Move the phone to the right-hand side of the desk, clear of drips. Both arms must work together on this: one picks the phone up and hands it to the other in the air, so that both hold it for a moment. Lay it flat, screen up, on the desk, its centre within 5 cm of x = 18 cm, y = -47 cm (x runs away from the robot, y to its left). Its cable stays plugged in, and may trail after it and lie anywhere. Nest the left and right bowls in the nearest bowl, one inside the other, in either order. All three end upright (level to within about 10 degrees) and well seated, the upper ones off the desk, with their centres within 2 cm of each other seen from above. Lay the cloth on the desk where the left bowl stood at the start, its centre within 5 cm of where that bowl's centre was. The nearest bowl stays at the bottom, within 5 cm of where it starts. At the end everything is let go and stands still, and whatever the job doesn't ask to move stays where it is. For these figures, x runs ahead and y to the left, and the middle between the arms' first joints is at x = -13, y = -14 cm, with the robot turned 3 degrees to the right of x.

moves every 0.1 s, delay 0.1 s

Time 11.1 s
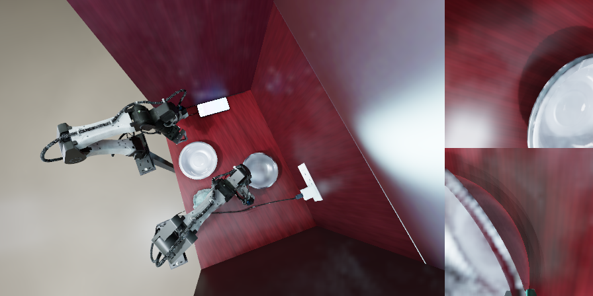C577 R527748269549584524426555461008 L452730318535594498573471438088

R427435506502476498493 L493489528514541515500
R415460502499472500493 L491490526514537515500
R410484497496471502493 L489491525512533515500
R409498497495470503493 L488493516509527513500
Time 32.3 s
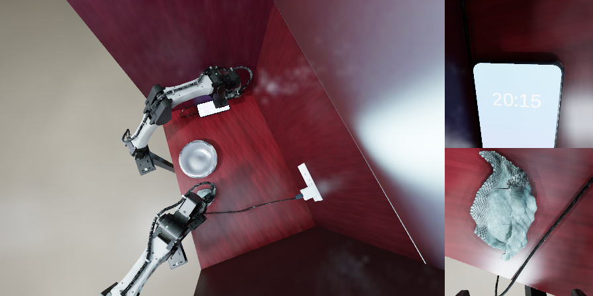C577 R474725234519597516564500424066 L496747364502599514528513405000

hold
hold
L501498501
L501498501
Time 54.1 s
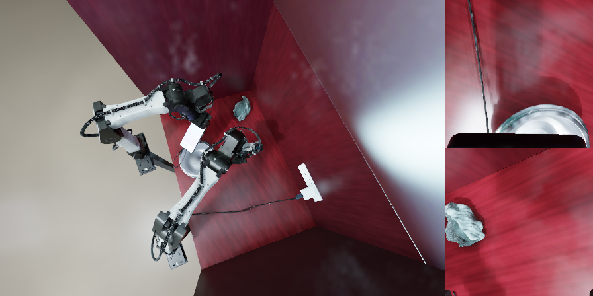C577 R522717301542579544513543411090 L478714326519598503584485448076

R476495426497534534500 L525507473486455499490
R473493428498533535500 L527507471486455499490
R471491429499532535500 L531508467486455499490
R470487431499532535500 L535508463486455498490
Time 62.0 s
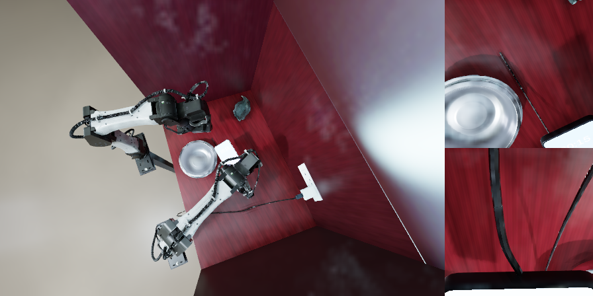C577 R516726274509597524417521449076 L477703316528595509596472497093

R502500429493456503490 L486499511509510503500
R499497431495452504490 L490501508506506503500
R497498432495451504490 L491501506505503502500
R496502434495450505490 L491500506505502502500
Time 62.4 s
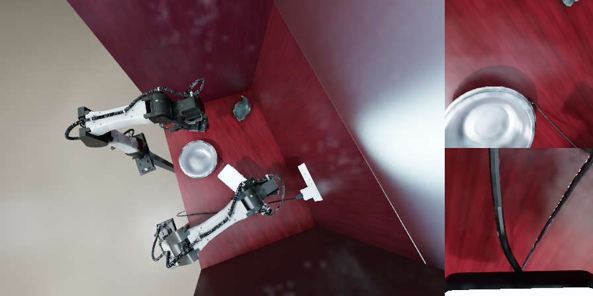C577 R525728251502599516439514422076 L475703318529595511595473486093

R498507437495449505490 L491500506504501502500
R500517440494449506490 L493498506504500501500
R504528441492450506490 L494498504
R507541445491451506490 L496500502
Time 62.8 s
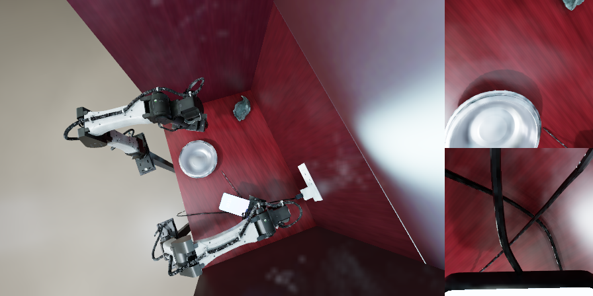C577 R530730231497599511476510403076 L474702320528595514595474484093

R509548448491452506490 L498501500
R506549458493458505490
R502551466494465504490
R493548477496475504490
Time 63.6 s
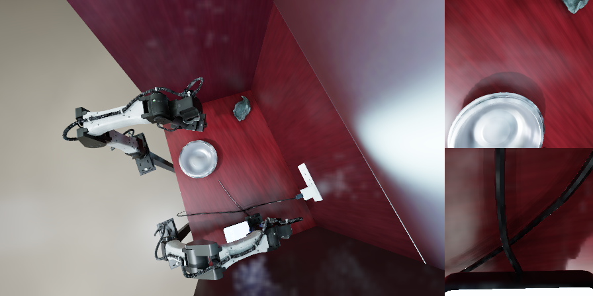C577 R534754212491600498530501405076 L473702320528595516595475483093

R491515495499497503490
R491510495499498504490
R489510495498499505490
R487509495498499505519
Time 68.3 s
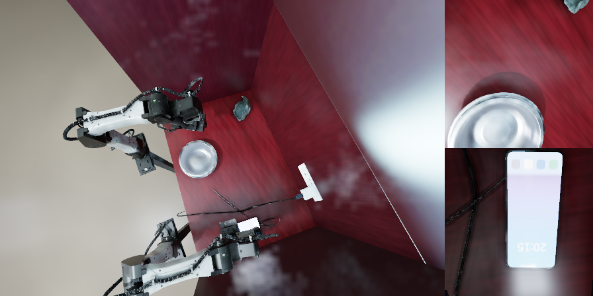C577 R515726209523597509533501406093 L473703320527595516595475484093

hold
hold
hold
hold
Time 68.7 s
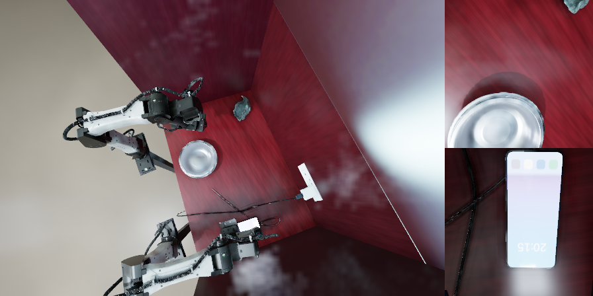C577 R515726209523597509533501406093 L473703320527595516595475484093

done
